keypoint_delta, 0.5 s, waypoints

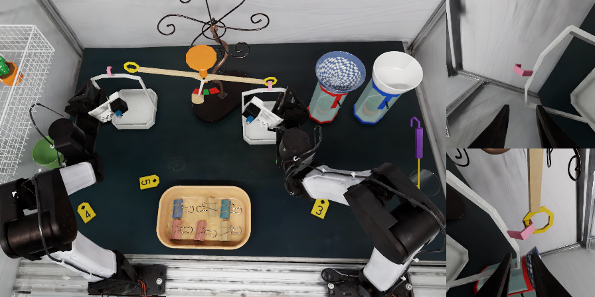R 119 685 437, 5 -3 100, 37 -93 -5, 29. L -393 683 474, 2 -1 100, 34 94 0, 38. Camera 876, -6 92 39, 100 7 0

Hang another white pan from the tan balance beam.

R499504475499507500501498500 L501504539495498500499507501
